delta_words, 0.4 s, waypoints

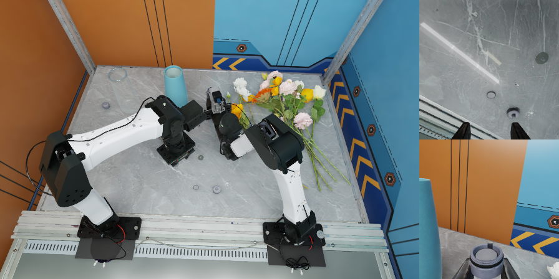R 23 686 610, -29 -16 94, 96 -11 27, 25. L -81 705 338, 6 100 -2, 76 -3 65, 37. Camera 837, 2 86 51, 100 -2 0

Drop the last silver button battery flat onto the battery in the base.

R right 1 up 5 near 5 tipnear 1 ccw 1 close 25 L right 40 down 36 near 39 tipaway 1 ccw 3 tipleft 2 open 1
